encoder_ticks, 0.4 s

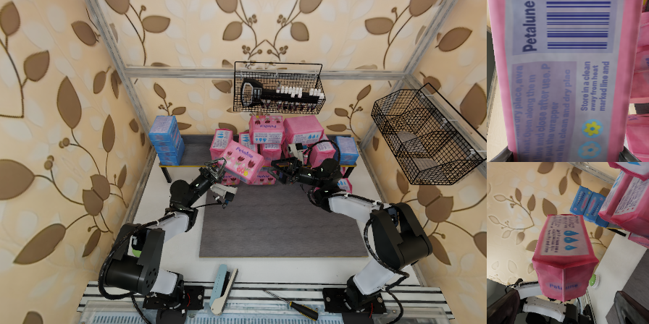R joints 20 97 53 55 -57 76, 358 -28 280, 22 97 11, 39 1 -92, 92. L joints -10 83 32 70 33 97, 368 139 294, 67 -69 26, 40 4 -92, 66. Camera -123 69 882, 64 1 -77, 1 -100 0
2273,3147,2647,2672,1399,2915,92,1929,2993,2413,2843,2429,3156,66

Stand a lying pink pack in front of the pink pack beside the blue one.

2284,3144,2666,2654,1421,2908,93,1929,2993,2414,2843,2429,3156,25
